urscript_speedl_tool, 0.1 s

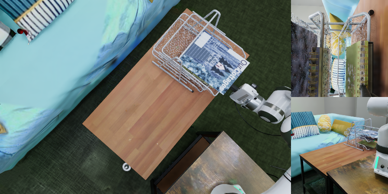R 414 1131 270, -79 7 61, 4 100 -6, 0. Camera 1168, -1 99 16, 100 1 0

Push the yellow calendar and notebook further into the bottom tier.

speedl(in_tool([-0.001, 0.000, 0.033, 0.00, 0.00, 0.00]), a=5)
rq_move(255)
